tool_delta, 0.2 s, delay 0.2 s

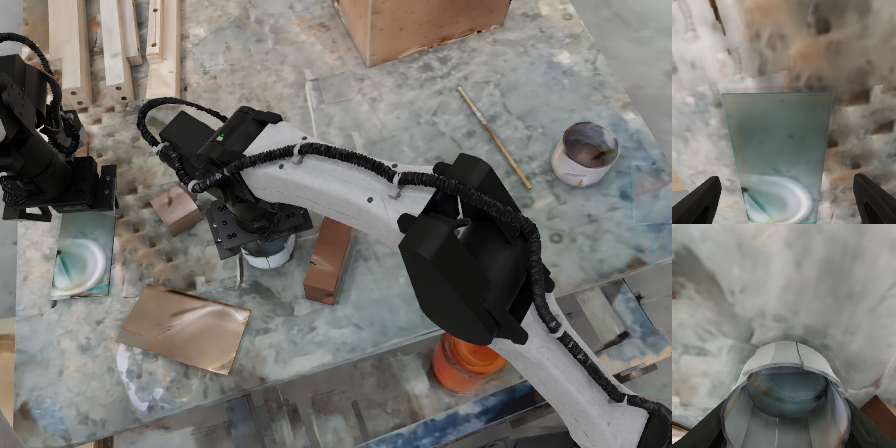R -109 681 326, -2 99 13, 94 -2 35, 76. L -369 677 362, 0 100 4, 100 0 9, 93. Camera 718, -1 89 45, 100 2 0

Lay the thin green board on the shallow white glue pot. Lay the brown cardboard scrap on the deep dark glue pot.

R508498502501504501496 L501496501500500500501
